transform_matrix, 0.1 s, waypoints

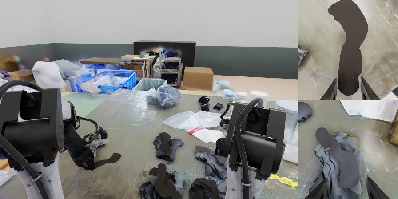R 503 -251 71, 52 24 -82, 36 -93 -5, 59. L 291 260 83, 21 -28 -94, -63 -77 9, 36. Camera -170 -83 560, 90 22 -37, 23 -97 0
right matrix: 0.776 0.355 0.522 0.503 0.267 -0.934 0.239 -0.251 0.572 -0.047 -0.819 0.071; gripper: 0.059
left matrix: 0.745 -0.632 0.213 0.291 -0.572 -0.770 -0.281 0.260 0.342 0.088 -0.936 0.083; gripper: 0.036

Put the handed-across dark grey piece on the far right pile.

right matrix: 0.855 0.112 0.506 0.476 0.096 -0.994 0.059 -0.210 0.509 -0.002 -0.861 0.130; gripper: 0.060
left matrix: 0.395 -0.903 0.169 0.326 -0.828 -0.429 -0.360 0.204 0.398 0.002 -0.917 0.143; gripper: 0.023
